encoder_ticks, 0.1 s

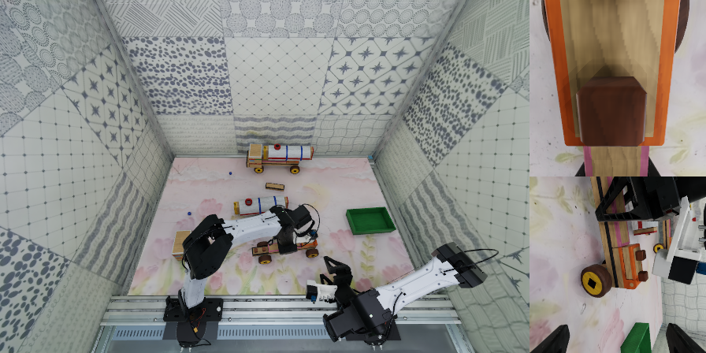R joints 110 54 24 -62 63 17, 104 -155 115, 83 31 -46, 50 -9 86, 76. L joints -58 111 82 -51 2 24, 204 -38 58, 2 -18 -98, -99 -13 0, 31. Camera -112 59 894, 63 -1 -78, -1 -100 0
3301,2666,2323,1338,2769,2246,76,1390,3314,2977,1469,2069,2323,31

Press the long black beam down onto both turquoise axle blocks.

3301,2666,2323,1338,2769,2246,76,1391,3321,2979,1466,2069,2323,0
